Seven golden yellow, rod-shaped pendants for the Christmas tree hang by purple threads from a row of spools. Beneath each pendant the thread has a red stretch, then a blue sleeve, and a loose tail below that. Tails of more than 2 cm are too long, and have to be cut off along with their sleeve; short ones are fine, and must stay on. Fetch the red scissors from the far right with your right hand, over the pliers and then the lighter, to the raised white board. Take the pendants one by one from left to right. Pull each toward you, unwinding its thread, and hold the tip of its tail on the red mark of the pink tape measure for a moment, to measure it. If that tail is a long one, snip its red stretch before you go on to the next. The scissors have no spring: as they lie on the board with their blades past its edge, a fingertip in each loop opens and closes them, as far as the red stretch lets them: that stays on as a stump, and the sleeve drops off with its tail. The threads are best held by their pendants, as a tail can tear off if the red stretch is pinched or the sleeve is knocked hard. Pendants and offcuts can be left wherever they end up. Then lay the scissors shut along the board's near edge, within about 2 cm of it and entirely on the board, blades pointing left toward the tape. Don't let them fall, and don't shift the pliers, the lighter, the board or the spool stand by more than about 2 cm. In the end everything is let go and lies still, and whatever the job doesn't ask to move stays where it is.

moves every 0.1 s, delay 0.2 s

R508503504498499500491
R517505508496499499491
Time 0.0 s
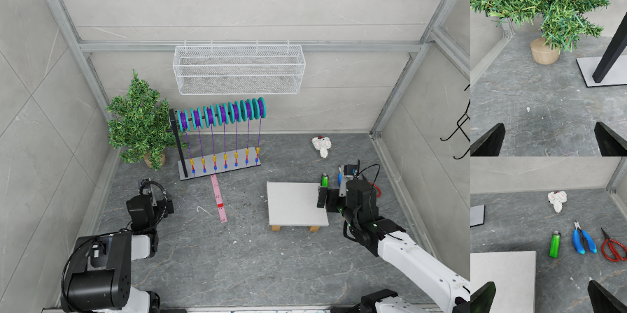C551 R584686370501553585600505496094 L432705375484543589598500518095

R528509513493498499474
R532508517492495499479
R528503519493493499489
R526503519494491499481
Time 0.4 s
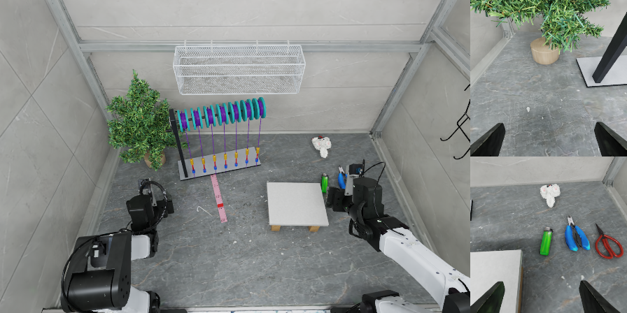C551 R589689371503557582600504494076 L432705375484543589598500518095

R525506519493490499481
R528509519492491499490
R529513519492491499488
R527515518493491499488
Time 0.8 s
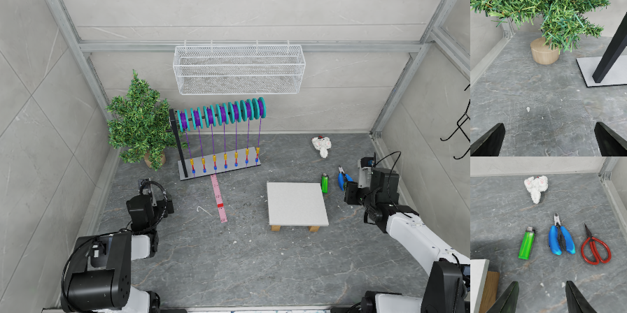C551 R602692377502564577600503495047 L432705375484543589598500518095

R526517517493491499494
R526519516493492499500
R526521517494492499500
R526522516494493499500
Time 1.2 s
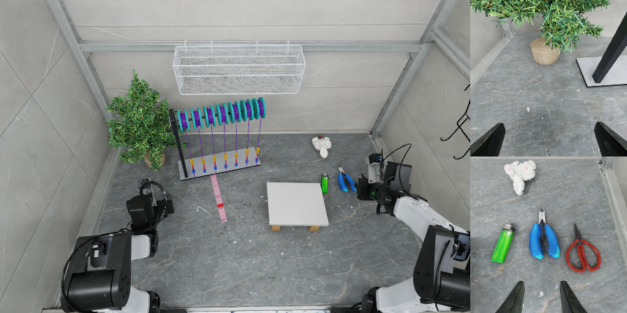C551 R615699383499572570600502499036 L432705375484543589598500518095

R524523515495493499500
R521519513496494499500
R517516511497494500500
R513512510497495500500
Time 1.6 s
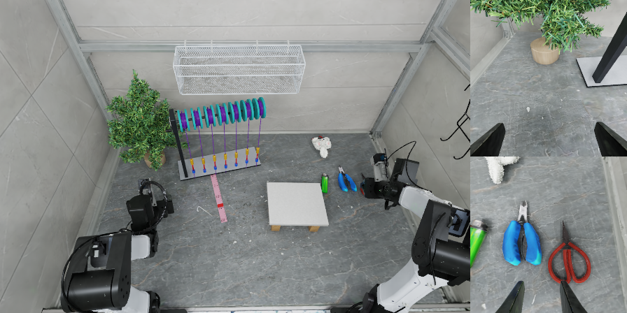C551 R623707387498576565600501502036 L432705375484543589598500518095

R510510509498496500500
R505506506498496500500
R504506504498497501500
R505505504498497501500
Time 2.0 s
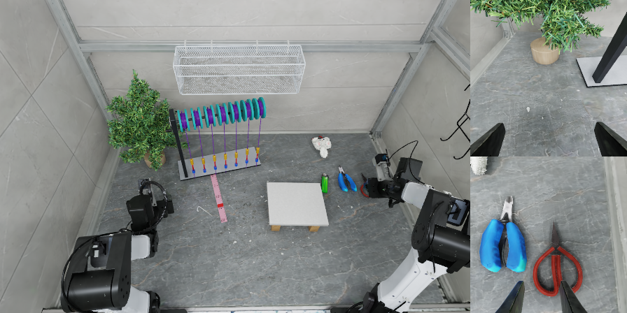C551 R629712390497578562600500506036 L432705375484543589598500518095

R506506504
R506507504498498501500
R505507503498498502500
R505507504498498502500
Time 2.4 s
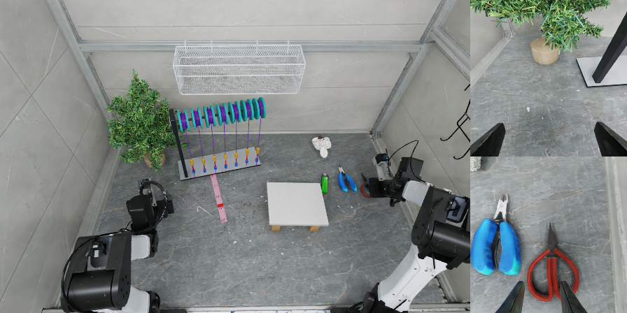C551 R631714391496579561600499507036 L432705375484543589598500518095

R504505503
R502504502
R500502501
R499501501
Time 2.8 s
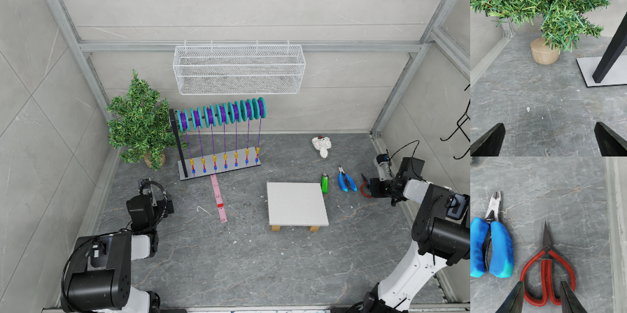C551 R632715392496580560600499507036 L432705375484543589598500518095

hold
hold
hold
R499502500
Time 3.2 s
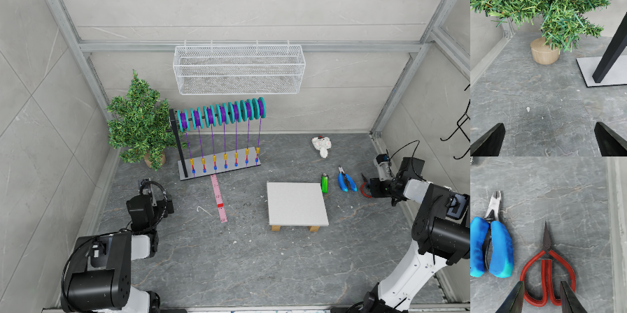C551 R632716392495580560600500508036 L432705375484543589598500518095

R499502499
hold
hold
hold
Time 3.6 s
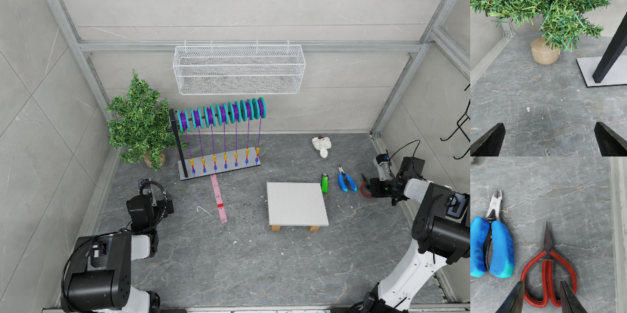C551 R632716392494580559600501509036 L432705375484543589598500518095

hold
R504506502
R507514504502499499500
R507520504
R505522504
R501514503
R499509501
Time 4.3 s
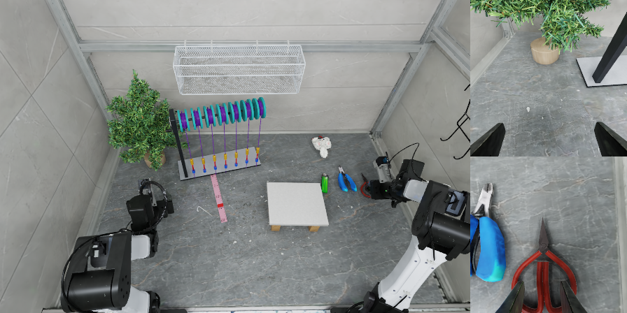C551 R634721393493580559600501509036 L432705375484543589598500518095

R498504499
R498503498
R498505497
R497505497
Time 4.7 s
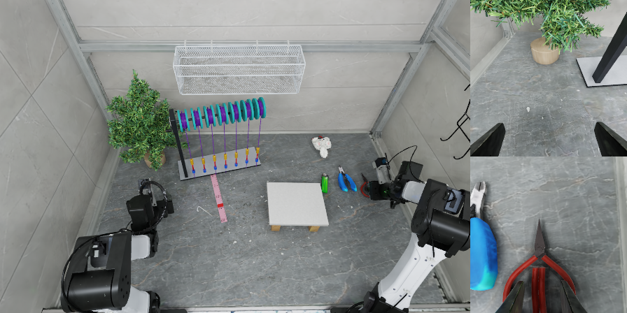C551 R635722394494579561600500510036 L432705375484543589598500518095

R498503497
hold
R499500499500500500493
R499500499499500500493
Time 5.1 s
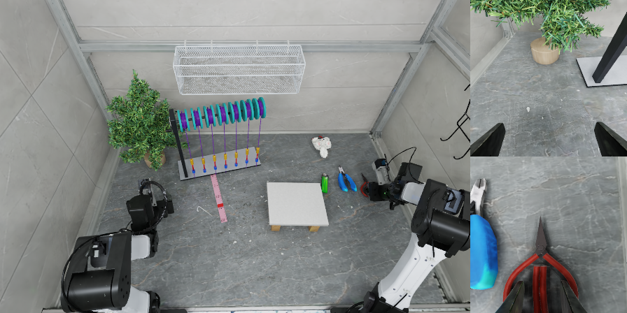C551 R634723394494579561600500510036 L432705375484543589598500518095

R499500499499500500489
R500500499499500500492
R499500498499500500484
R500500498499500500488
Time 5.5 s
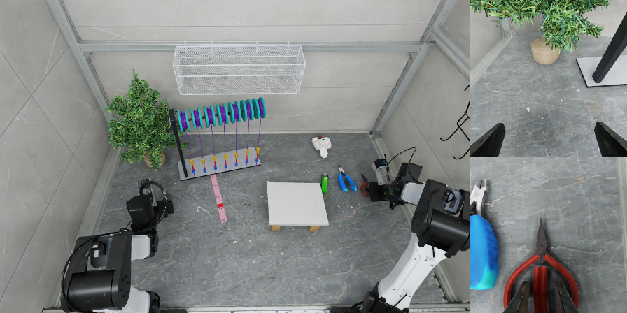C551 R634723394494579561599500510024 L432705375484543589598500518095

R500500499499500500484
R500500499499501500486
R500500499499501500487
R500500499499501500487
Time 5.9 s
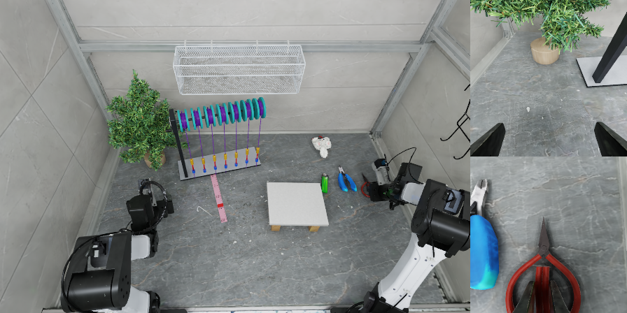C551 R634723394493579561599500510014 L432705375484543589598500518095

R501490498
R501480498
R501471498
R502461502
R504462507504500498490
R505468510505500497490
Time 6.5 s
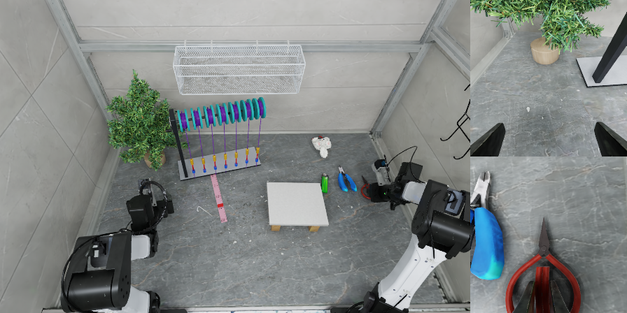C551 R633722391492582557599503510014 L432705375484543589598500518095

R504477508505500498490
R503483507504500498490
R504482509505500498490
R504481510506500497490
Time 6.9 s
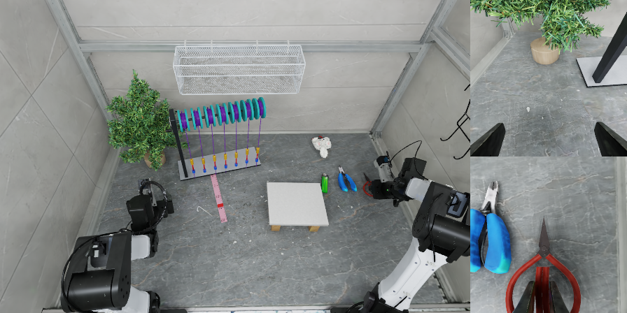C551 R633718391492582556599503510014 L432705375484543589598500518095

R504482510506500497490
R504485508505500498490
R504490507504500498490
R502496504
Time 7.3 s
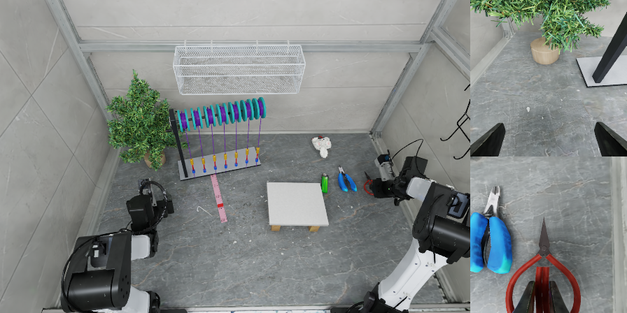C551 R633715392493581558599502510014 L432705375484543589598500518095

hold
hold
hold
R499502499
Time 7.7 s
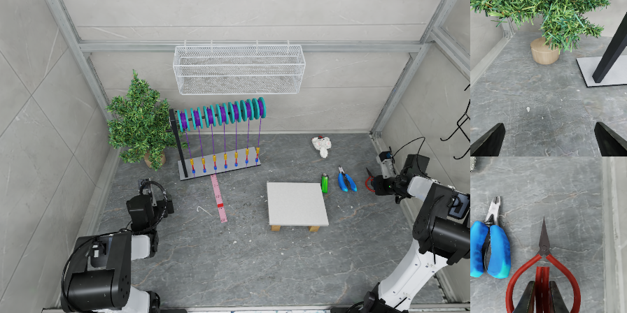C551 R634713393494580560600500510014 L432705375484543589598500518095

R499502499
R499502498
R500502498
R499502498
R499502499
R499502499
R492498502500497501490
R485494506500493501490
R475487513499487500490
R464480519500482501490
R463479521501482501490
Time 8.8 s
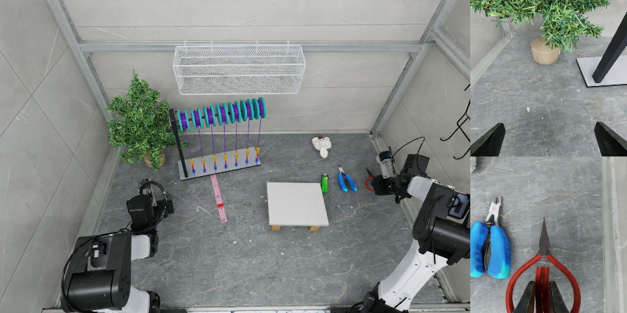C551 R634713394493580560599500511014 L432705375484543589598500518095

R461484517499481502490
R460489513496480503490
R462491512496481503490
R457495505495479503490
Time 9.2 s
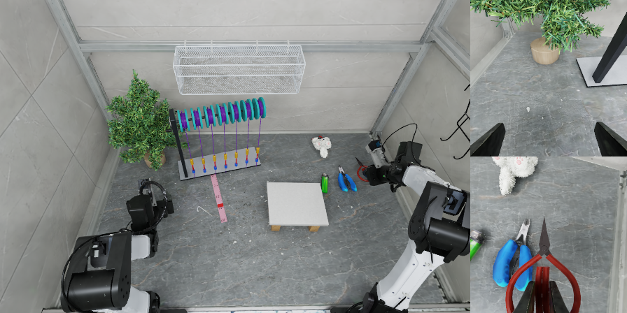C551 R625705400486578561597497526014 L432705375484543589598500518095

R453501494494477503490
R461507490493481504490
R460503486494480504490 L506497501501502500486
R459497483495479503490 L512495503502505500486
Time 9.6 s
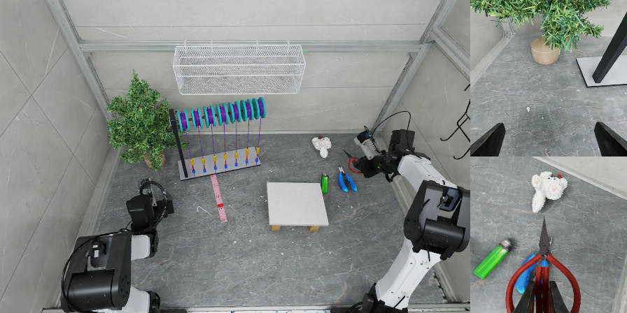C551 R613698403475578557589496545014 L432705375484543589598500518095

R463495485496480503490 L513494503503505500492
R458490483498479503490 L519490505504508500476
R456486481499478503490 L525486507506510500476
R459486482499480503490 L526484507507511500487
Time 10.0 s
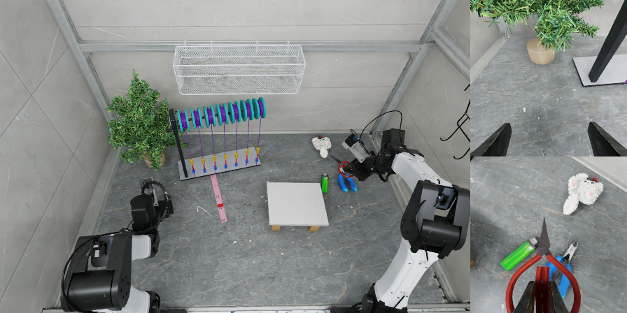C551 R604698399465580548580499560014 L434705375486543589599500515076

R456487480499480503490 L527481509508511500480
R455490479499481503490 L527479511509511500480
R453492478499480503490 L529477512509512500489
R450495475499480503490 L530475516509512500490
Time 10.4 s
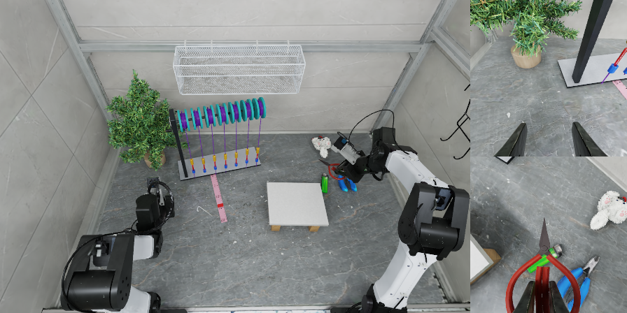C551 R594696395458580542569499572014 L441703376494541591600499507049

R450499473497480503490 L529474520510511500490
R450502471496481503490 L530473522510511499495
R451502471496481503490 L529476522509510499500
R451502470496481503490 L529476522508510500500
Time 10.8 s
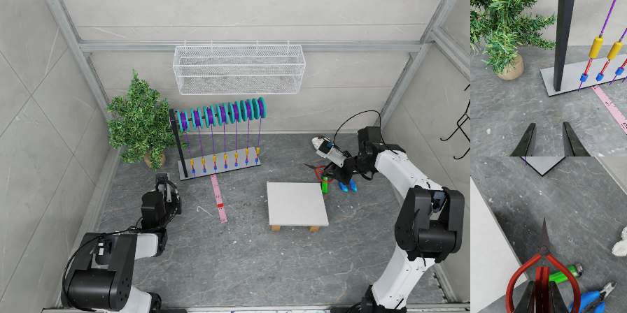C551 R579694390450580534552496585014 L450699380504536593600499496030

R452501470496481503490 L528476523508510500500
R452500470496481503490 L525478520507509500500
R453501470495481503490 L521482517506507500500
R453501470495481503490 L519483514506507500500
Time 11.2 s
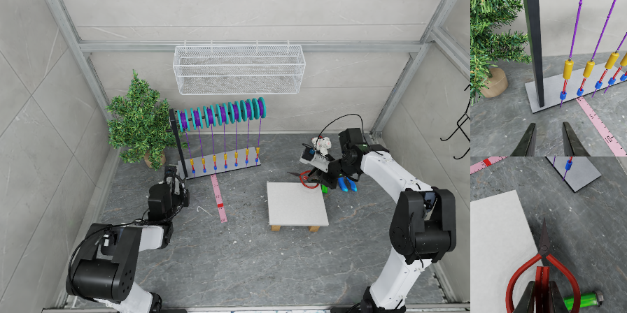C551 R565694384445580524535496593014 L458695386513531594599498487030

R454500470495481503490 L514487511505505500500
R457500473495482503490 L509488508504504500500
R462500477496485503490 L507489506504503500500
R472501484495489503490 L506489505504502500500
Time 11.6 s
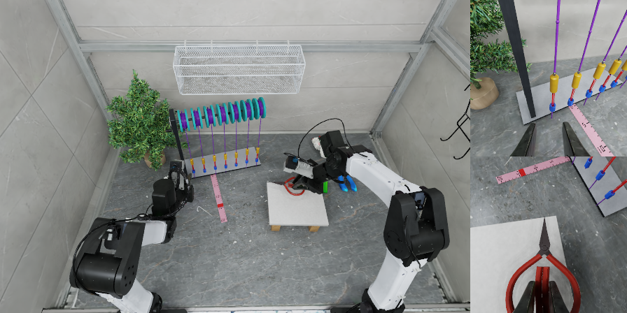C551 R551694376442580513517497598014 L462693389517529594598499483030

R479508486494491502490 L506490505504502500500
R482512489494492502490 L505490505504502500500
R483516488494493502490 L504491505504502500500
R485516489493494502490 L503493503
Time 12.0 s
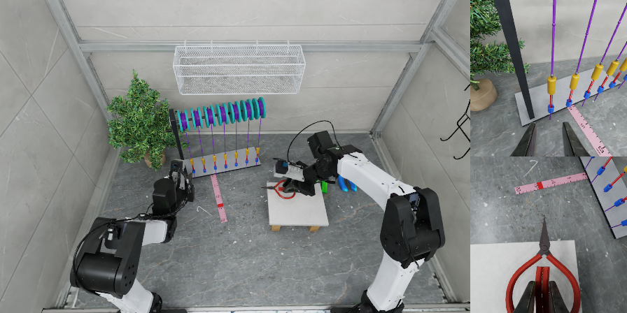C551 R544693373440580508507495600014 L462692389518528594598499482030

R488516491494496502490 L502497502
R492519492493497501490 L501499500
R493522492493497501490 L500500500
R494524491492497501490
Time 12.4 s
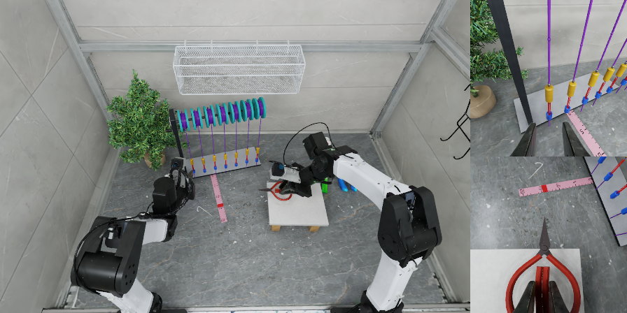C551 R541694372440579507503494600014 L463690390519526595598499480030

R494525490492497501490
R494522490492498501490
R494518490493498501490
R494515490493498501490
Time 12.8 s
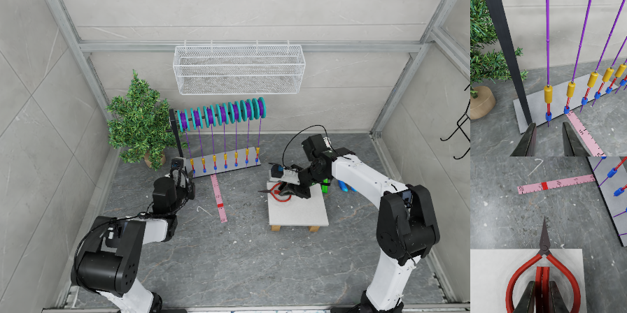C551 R541697372440580506503495600014 L463690390520525595598499480030

R494514490493498501490
R494513490492498501490
R494513490492498501490
R495512490493498501490
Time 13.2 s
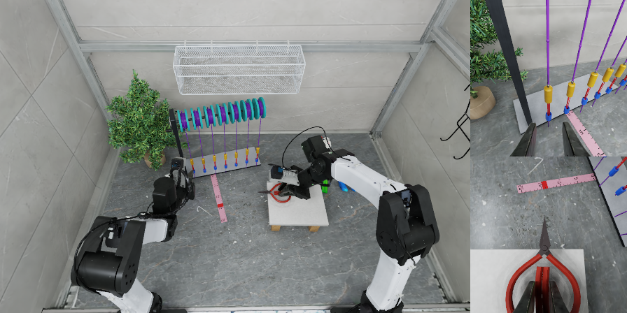C551 R541698372440579506502494600014 L463690390520525595598499480030

R497508493495499501490
R499503495497499501490
R500500497
hold
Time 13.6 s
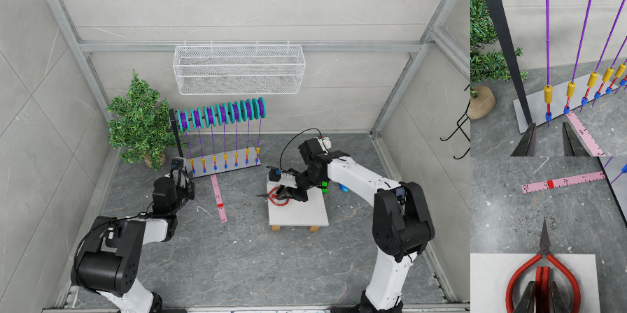C551 R539701371439579502501499600014 L463690390520525595598499480030

hold
hold
hold
hold
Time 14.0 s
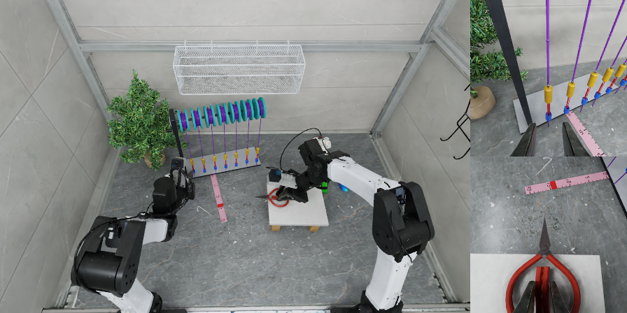C551 R539701370438579500501501600014 L463690390520525595598499480030

R500500502
R500500502
R500499502
R500499502
R500499502
R500498502
R500499502501501500531 L501500507
R500500502500501500531 L502500513
R500500502500501500540 L504499524
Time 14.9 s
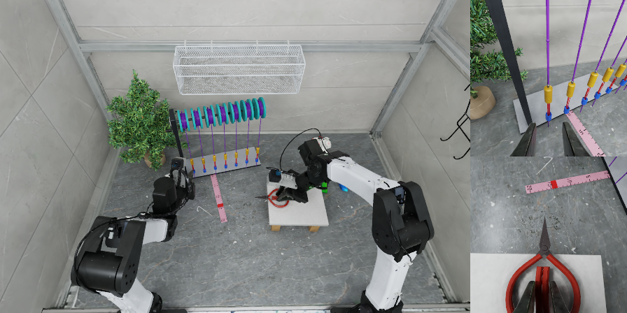C551 R539701370439579499500501600017 L463690390520525595598499480030

R500501501500500500518 L505497530
R501501501500500500523 L505497529
R501502500500501499515 L504499525
R502502500499501499518 L503502514
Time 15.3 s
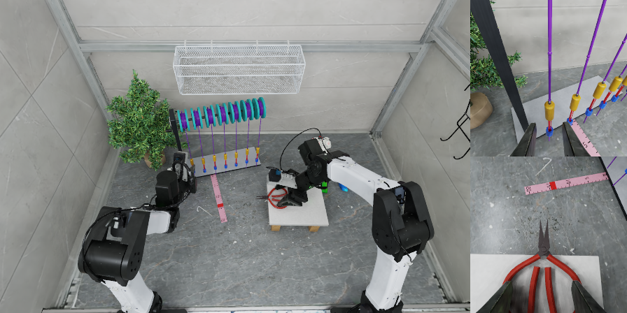C551 R539701370438579500500500600063 L464690397520525595598499480030

R502503500499501499511 L502503507
R502503499499501499506 L501503502498500499484
R502503499 L501502502498500499484
R502503499 L501501502498500499491
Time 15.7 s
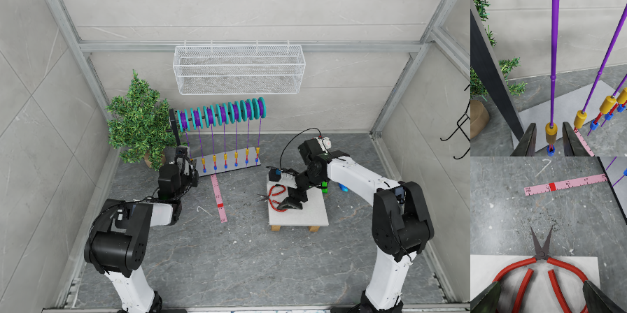C551 R539700370438578500500500600083 L465690402520524595598499480026

R502503499 L501501502
R502503499
R502503499
R502502499 L500501500500500500494
